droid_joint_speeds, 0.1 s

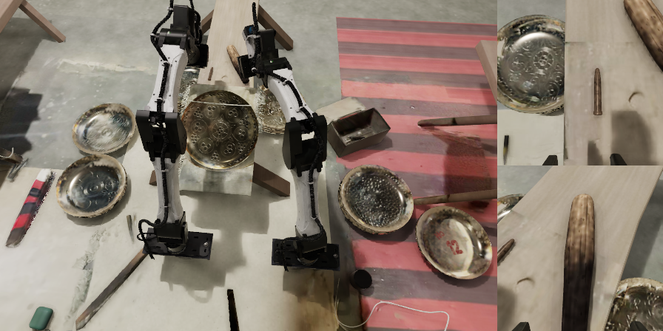R joints 20 129 123 -30 -7 -4, 586 30 366, 71 38 -60, 46 -89 -1, 60. L joints 0 126 135 -62 2 1, 553 198 391, 60 -3 -80, -3 -100 1, 32. Camera -194 -21 1106, 46 2 -89, 8 -100 2

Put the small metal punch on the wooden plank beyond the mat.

[-0.01, 0.04, 0.06, 0.01, -0.03, 0.00, 0.36, 0.00, 0.02, 0.03, -0.01, 0.00, 0.00, 0.66]
